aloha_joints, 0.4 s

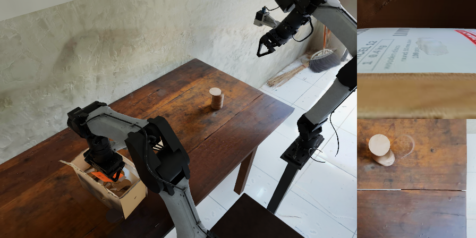R joints -12 77 99 -85 -5 -11, 274 -354 308, 46 0 -89, 0 -100 0, 95. L joints 4 112 95 -73 0 86, 371 335 106, 0 0 -100, -99 -14 0, 64. Camera -129 535 812, 50 -52 -69, -71 -70 1
[0.069, 1.959, 1.661, -1.271, 0.003, 1.495, 0.67, -0.214, 1.344, 1.720, -1.477, -0.088, -0.197, 1.00]

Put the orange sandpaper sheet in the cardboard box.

[0.071, 1.958, 1.651, -1.276, 0.005, 1.488, 0.40, -0.214, 1.344, 1.720, -1.477, -0.088, -0.197, 1.00]
